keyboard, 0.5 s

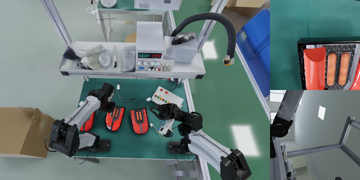R 95 624 263, -90 -42 8, 41 -90 -17, 44. L -161 875 361, 7 99 13, 98 -4 -20, 19. Camera 971, 1 86 50, 100 -1 0

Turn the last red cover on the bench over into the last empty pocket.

R> f1 L> f2 x6
